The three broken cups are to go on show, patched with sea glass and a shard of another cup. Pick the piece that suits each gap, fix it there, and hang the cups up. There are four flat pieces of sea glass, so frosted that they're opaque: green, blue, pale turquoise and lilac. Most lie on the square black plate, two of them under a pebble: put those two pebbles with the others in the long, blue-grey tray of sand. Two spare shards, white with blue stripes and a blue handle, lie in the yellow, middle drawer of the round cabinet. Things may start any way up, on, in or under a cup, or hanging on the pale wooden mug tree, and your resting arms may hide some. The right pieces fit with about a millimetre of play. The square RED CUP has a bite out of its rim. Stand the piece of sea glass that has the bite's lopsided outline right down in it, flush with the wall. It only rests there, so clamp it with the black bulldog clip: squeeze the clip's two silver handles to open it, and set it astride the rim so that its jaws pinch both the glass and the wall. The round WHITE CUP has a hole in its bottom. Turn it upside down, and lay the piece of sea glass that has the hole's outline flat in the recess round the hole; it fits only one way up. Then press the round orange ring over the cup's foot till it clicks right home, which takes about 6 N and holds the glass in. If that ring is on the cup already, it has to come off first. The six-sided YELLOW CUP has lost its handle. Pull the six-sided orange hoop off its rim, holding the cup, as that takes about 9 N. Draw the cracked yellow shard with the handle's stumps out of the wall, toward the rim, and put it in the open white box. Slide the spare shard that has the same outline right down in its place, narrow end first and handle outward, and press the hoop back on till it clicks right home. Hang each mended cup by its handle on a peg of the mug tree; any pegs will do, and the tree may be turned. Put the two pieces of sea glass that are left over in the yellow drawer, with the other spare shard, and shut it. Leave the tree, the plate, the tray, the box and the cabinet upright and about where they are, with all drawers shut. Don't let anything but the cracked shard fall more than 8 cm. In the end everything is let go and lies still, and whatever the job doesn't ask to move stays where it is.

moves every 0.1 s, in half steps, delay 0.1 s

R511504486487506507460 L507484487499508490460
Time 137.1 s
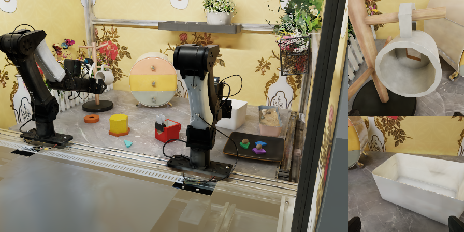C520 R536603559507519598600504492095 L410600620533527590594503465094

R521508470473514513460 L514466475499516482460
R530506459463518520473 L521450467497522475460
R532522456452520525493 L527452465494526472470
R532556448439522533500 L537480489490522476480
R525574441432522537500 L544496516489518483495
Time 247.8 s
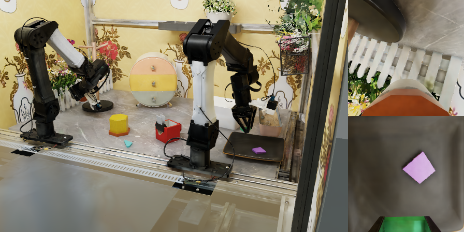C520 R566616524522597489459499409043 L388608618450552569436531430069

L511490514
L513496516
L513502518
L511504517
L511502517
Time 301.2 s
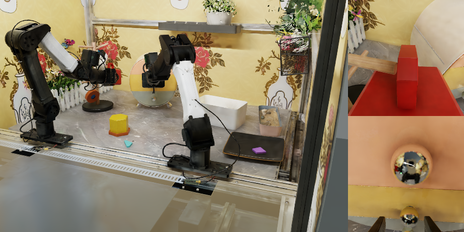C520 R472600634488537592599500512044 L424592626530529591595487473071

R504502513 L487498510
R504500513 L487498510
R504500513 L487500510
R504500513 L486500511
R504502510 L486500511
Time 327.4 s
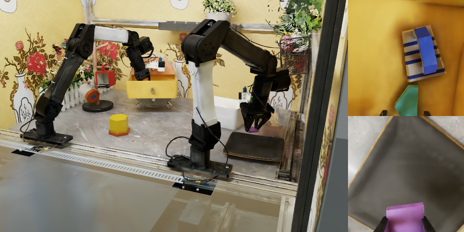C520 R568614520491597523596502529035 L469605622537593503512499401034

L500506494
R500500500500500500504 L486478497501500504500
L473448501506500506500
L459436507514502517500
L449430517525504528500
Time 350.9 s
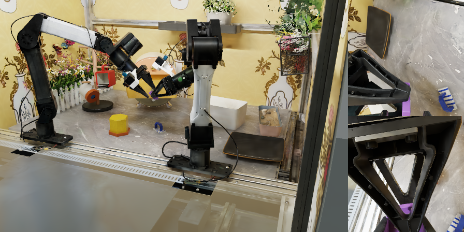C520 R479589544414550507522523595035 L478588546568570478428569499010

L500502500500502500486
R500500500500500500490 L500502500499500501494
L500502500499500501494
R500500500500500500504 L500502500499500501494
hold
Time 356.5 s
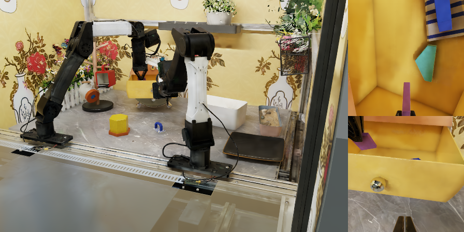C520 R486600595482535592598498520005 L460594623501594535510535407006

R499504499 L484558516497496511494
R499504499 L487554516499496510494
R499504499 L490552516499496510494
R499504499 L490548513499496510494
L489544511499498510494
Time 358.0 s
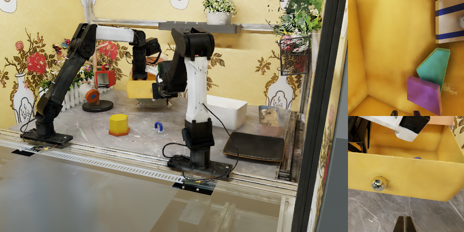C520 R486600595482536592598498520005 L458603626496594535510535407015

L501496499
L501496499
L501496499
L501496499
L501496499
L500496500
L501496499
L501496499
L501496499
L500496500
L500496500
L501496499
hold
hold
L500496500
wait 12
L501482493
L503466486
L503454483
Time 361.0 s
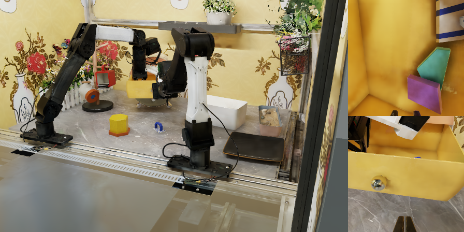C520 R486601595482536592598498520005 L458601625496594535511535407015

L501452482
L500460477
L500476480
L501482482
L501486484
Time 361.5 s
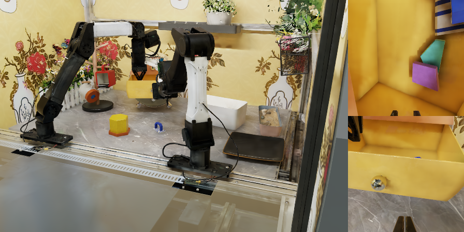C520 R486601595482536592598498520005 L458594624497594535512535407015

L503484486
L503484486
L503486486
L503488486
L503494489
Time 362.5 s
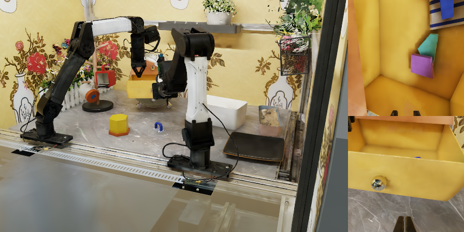C520 R486601595482536592598498520005 L458589622497594535512535407015

L506506497
L503510497
L501510501
L500512503
L500512503
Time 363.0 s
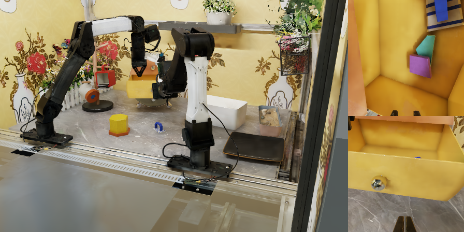C520 R486601595482536592598498520005 L458588621497594535511535407015

L500510503
L500508503
L499504501
hold
hold
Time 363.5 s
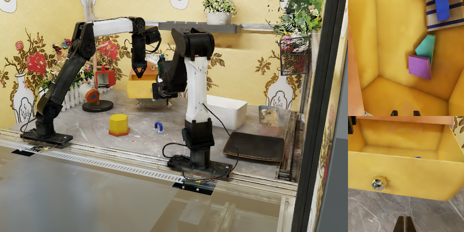C520 R486601595482536592598498520005 L458590621496594535511535407015

hold
L480488480499492496500
L460476460494482492500
L443462443494476486500
L459450456497480483500
L460454452496472476500
L459470445491466475500
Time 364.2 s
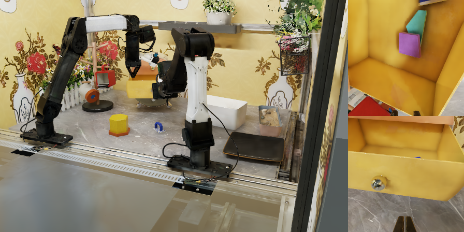C520 R486601595482536592598498520005 L451585614496595532522532408015

L453488434486458475500
L458484438486452472500
L465482445487450467500
L466488449486448469500
R499498516 L467494448484448470500
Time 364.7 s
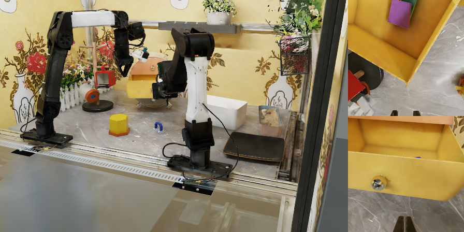C520 R486601595482536592598498520005 L441584601500597522552519417015

R496496533499498501500 L472494449483448472500
R494492548 L473496451483446472515
R494488554500498503500 L475496452482446473515
R500488551500498503500 L476498451482446476524
R501494547 L477498452482448476517
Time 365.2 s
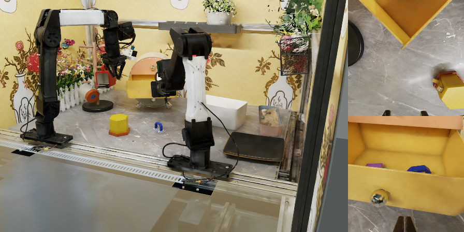C520 R483600602480536591598499522005 L436585593505599515575506434037

R500496559 L480500452480448477525
R500498574 L479500453479446479516
R501498586 L483500455479448479524
R503498591 L484502456479450482517
R504498566 L489502466483462483509
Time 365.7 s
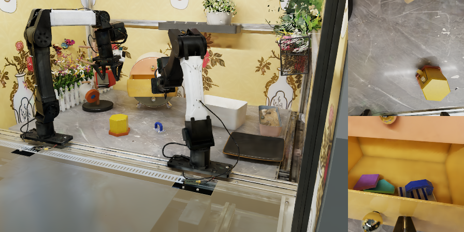C520 R482600617480536591598500522005 L432585585511599507592493460077

R504500566 L490502467483462486516
R504500572 L489504466482460484516
R504500566 L490504470484466487509
R506500568 L490502467482462487500
R506502571 L490504465480458486500
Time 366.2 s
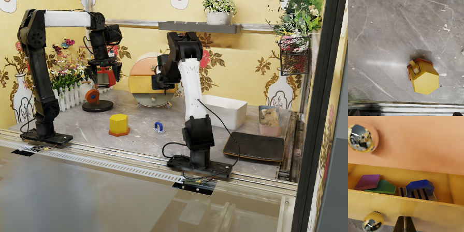C520 R481600632479536591598501522005 L430586580516599500598484485093

R506500571 L489508460476454487500
R507502558 L489508458476450487500
R510504530 L493508459473450487500
R509502517 L494510460472448489500
R508502508 L496510462472448489500
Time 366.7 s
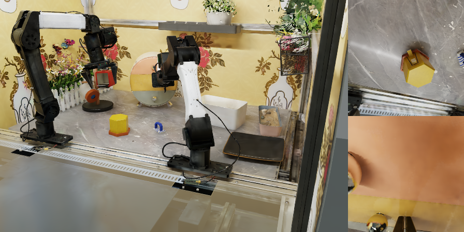C520 R481600640479536591598501522005 L428588574521598493597480513093

R508502508 L497510463470448490500
R511500483 L500508463470448490500
R511500458 L501508465469448492500
R513498436500500500536 L506510466469450492500
R508474429506500503536 L506510469467450493500
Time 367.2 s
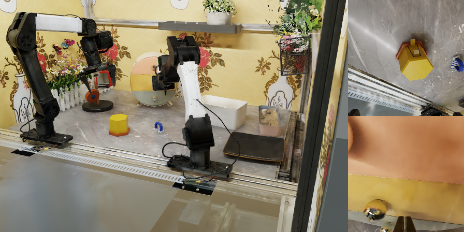C520 R483608634480543588597500522022 L428591569527595485588482545093

R504436436516500504519 L510512470467450493500
R501424442520502506500 L513512473466450494500
R496432462518502504500 L521516479466450494500
R497446483516502504500 L528520486465450496500
R503458497513504504500 L535540493467456496500
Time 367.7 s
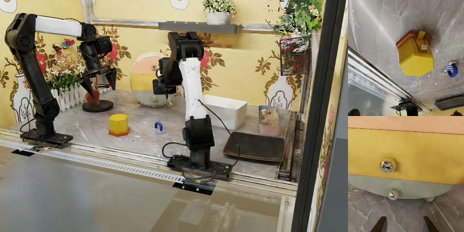C520 R483605624478541589597500524040 L430594566534592478570491571093

R506464497508504503500 L538554499472464497500
R507468496508504503500 L535558499477472497500
R507468496508504503500 L531544500483480494500
R506468497508504503500 L527534496490488493500
R503472500507502501500 L521530490493494493500
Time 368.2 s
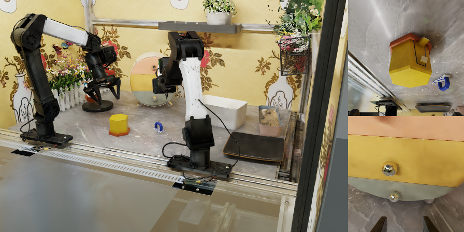C520 R483602623479539590597500523040 L435604568537589474556500583093

R501482501 L516530484494496494500
L513526484493498496500
R500506500 L510524484493498496500
R500506500 L508522486493500496500
R500506500 L506522483492500497500
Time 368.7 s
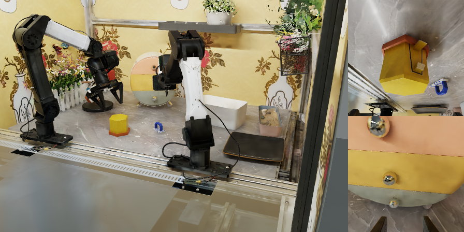C520 R483599623479536591597500522040 L438608567539589475555500584093

R500506500 L507522482492500497500
R500506500 L504518482492500497500
R500506500 L501512482494500497500
R500506500 L500506483494500497500
R499506499 L499504484493502499500
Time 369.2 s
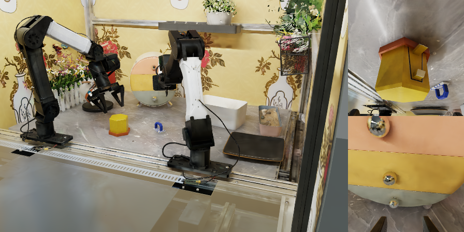C520 R483599623479536591597500522040 L439611567539589475554500584093

R499506499 L499504484493502499500
R500506500 L496504484493502499500
R500506500 L496504484493502499500
R500506500 L497502489
R500506500 L500498494
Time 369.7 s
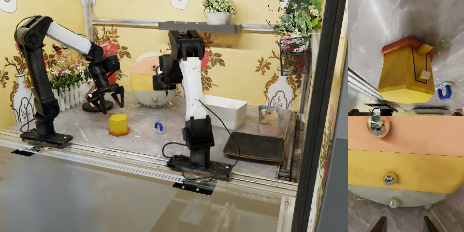C520 R483599623479536591597500522040 L439611565539588473555502584093

R499506499
R500506500
R500506500
R500506500
R499504499
R499504499
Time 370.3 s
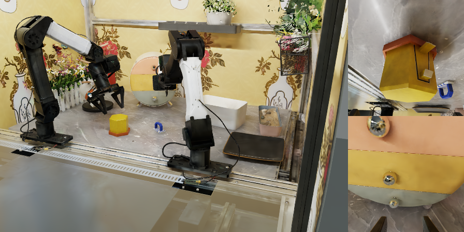C520 R483599623479536591597500522040 L439611565540587472555502584093

R500504500
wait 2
L510518496
L517532491503500497500
L521540490
L524540496
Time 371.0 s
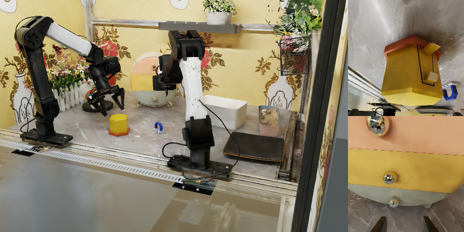C520 R483600623479536591598500522040 L439615562539587471557502582093

L527532504504494496500
L525528506504494496500
L520524506503494497500
L517522506503494497500
L516520504503494497500
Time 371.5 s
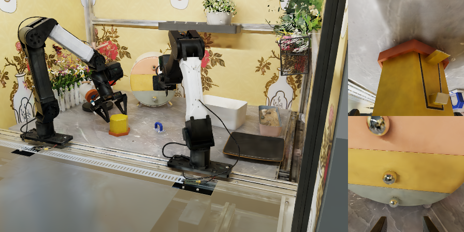C520 R483600623479536591598500522040 L442619562540587471556501583093

L514522503
L517522503
L513518504
L510512504
L506508506
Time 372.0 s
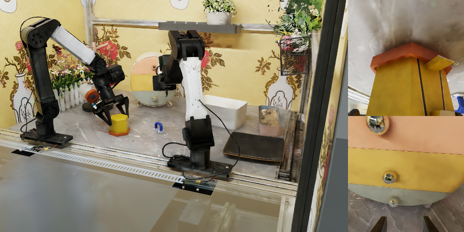C520 R483600623479537591598500522040 L444622561542587472556500583093

L504508504
L504508504
L501508504501498501463
L501506504501498501463
L500506503501498501480
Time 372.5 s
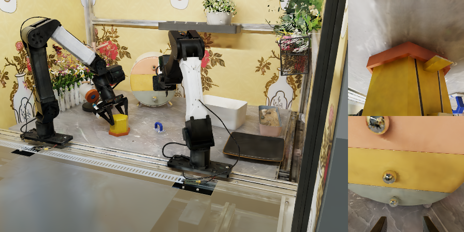C520 R483600623479537591598500522040 L445622561542586472555500583067

L500504503501498501490
L499506501501500501490
L499504501501500501490
L497504500
L497504500
L497504500
L499504499
L499504499
L497504500
L497504500
L497504500
L499474499503502500490
L499444499504504499490
L501444501504504496490
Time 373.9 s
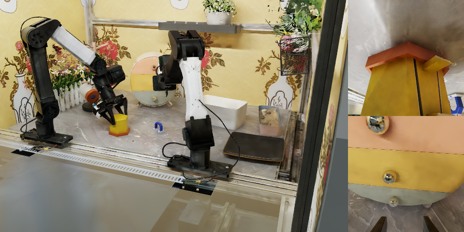C520 R483600623479537591597500522040 L444622561541587473555500583067

L507432501511514486490
L514430500520524475490
L518432499527532467490
L524436499532538462490
L525446497534540460490
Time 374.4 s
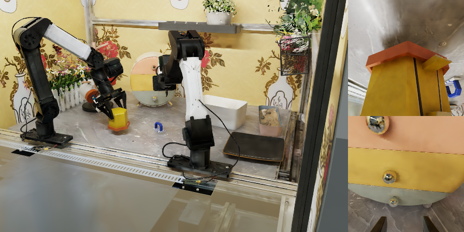C520 R483600623479537591597500522040 L445613561546586477563487577067

L521456496535542462490
L524458496537542460490
L528454497538542456490
L533450499540542455490
L534448497541542453490
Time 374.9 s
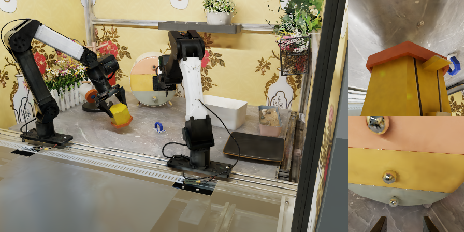C520 R483600623479537591597500522040 L445611560554582483573464558067

L535446499544544453490
L535444499544544453490
L537442500547542453490
L538440499547542453490
R513488476500490497540 L535440499544538456490
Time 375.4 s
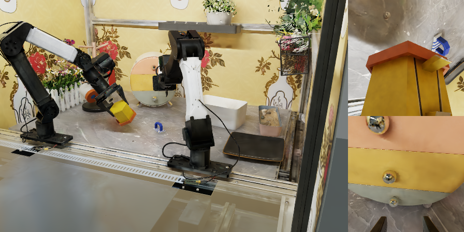C520 R483600623479537591597500522040 L447608558564576487575442532067

R527478450501480493540 L535440501542536458490
R537466426503472489535 L535442501538534459490
R530454442506478492515 L531446500530526465490
R521440442510472490508 L531446500532526465490
R517448432508468489500 L531442500534526463490
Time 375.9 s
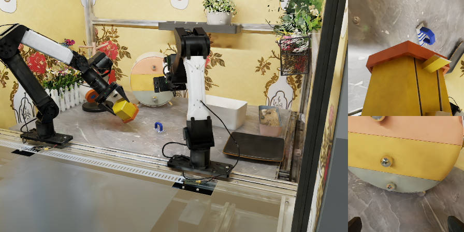C520 R489596615472537588595496532094 L449606558570570489571431512067

R523462412503462486500 L531440500538528462490
R528458409503462486500 L533438501540530460490
R521454408504458484500 L531436500541530459490
R511462407504458484500 L533436499541530459490
R503470401501456484500 L533434499542530458490
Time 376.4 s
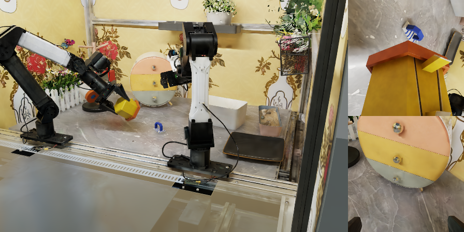C520 R496587601458537583586488550094 L450605557576565490564424493067

R498474397499454484500 L534432500545530458490
R496478400499456484500 L531432500544528459490
R491480395497456483500 L533430499545528458490
R484482391496456484500 L533428499545528458490
R483486395494458486500 L533430499545528458490
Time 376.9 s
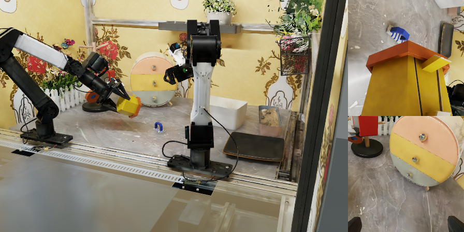C520 R498580586443540572571479567094 L451603557581558491554421472067

R477480395497458486500 L531428500545528458490
R472474395497456486500 L530426499548528458490
R469466401500458486500 L530424499548526458490
R465462400501458487500 L530422499549526456490
R462466397499460487500 L530422499549526456490
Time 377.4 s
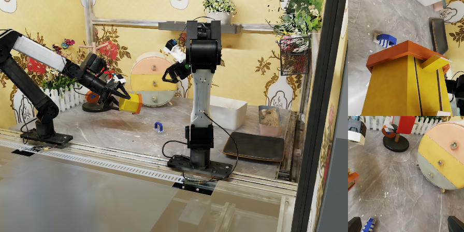C520 R494574571433546558551472581094 L453601556585551492542422453067

R460470395497460489500 L528424497549526456490
R453470394497460489500 L530422496549526456490
R449472393497460489500 L528420494549524456490
R446474393497460489500 L527418496551524455490
R435486407497462489500 L527416496555526453490
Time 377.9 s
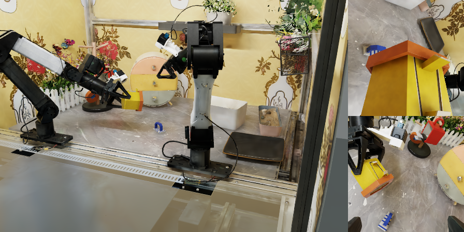C520 R486567556426552543529467590094 L455599556589544492529429436067

R429500424496468490500 L527414496559526452490
R445510445496478493500 L525416497551522455490
R477508469496492496500 L525416494554522455490
R499504482 L525416494558524453490
R504504484 L525416491564524450490
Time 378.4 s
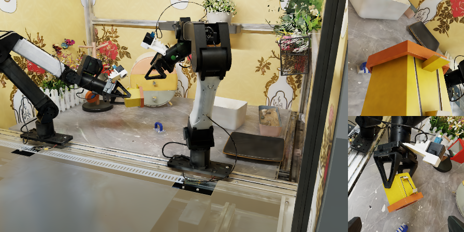C520 R476567548422555531513466593094 L457596555594534492513444418067

R504502484 L525414491568524449490
R504502484 L524412490569524448490
R503502483 L524406493572524445490
R503502486 L523406491572522445490
R503506489 L521406490572520445490
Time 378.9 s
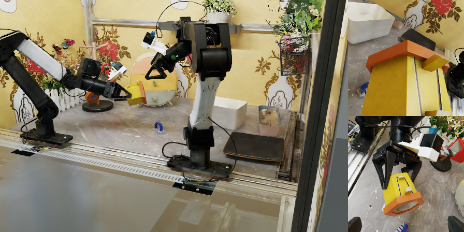C520 R476566547422555531514466593094 L459593555597523490498466406067

R501510493 L520404489573520443490
R500510497 L517404489573518443490
R500504500 L516406487572516445490
L514406486572516445490
L510410487561514450490
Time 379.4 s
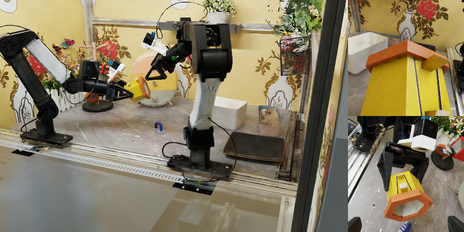C520 R476567546423556530514468594094 L462589554599510487487499401067

L508412489559512452490
L507414487561510450490
L504422487554510455490
L501428487541508462490
L499430490532506467490
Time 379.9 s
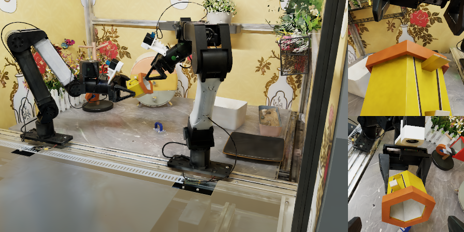C520 R476567546423556530514468594094 L464586553599502484484520403067

L499434490525506472490
L497440492523506475490
L497442492521506476490
L499446493517504477490
L499454496513502482490
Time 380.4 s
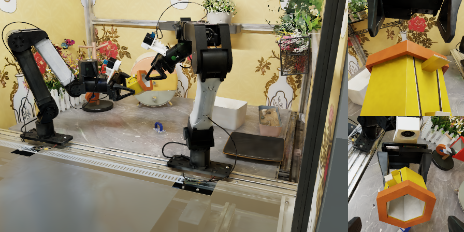C520 R476567546423556530514468594094 L464582552598496482483528405067

L500466500508500486490
L501478501504500493490
L503488503
L504496504
L503502503
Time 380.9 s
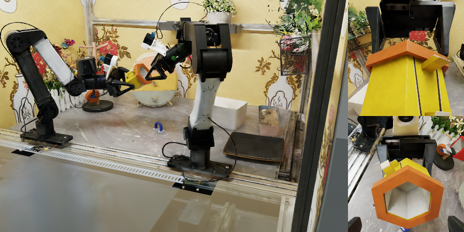C520 R476567546423556530514468594094 L464577552598490481485533407067

L503506503
L501508501
L501508501
L501508501
L501506501
L501506501
hold
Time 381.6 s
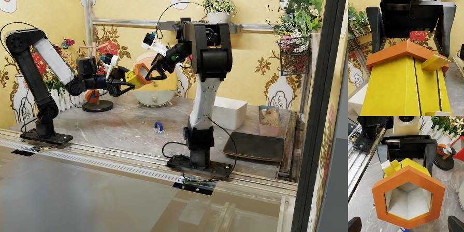C520 R476567546423556530514468594094 L464578552598491481485533407067

hold
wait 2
R487502507
R477504514
R476506516
R477510514
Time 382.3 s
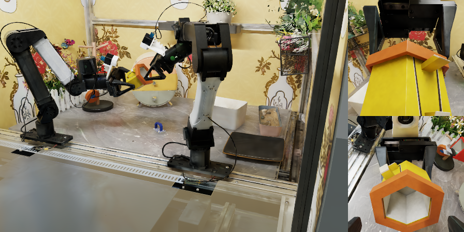C520 R474568547422556529513469594094 L464578552598492481484532407067

R482510513
R483514511
R484520510
R490520507
R489520506
